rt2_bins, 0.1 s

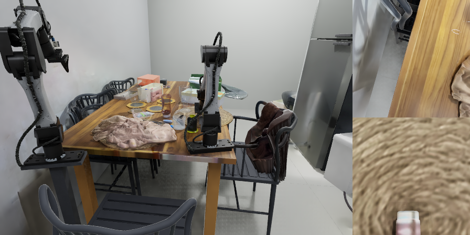R 362 -375 22, 70 -11 -71, -15 -99 0, 22. L 270 347 314, 46 -1 -89, 0 -100 2, 93. Camera -727 -57 451, 92 -14 -37, -15 -99 0

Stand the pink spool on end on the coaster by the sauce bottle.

0 128 128 128 128 128 129 163 128 128 128 128 128 128 0
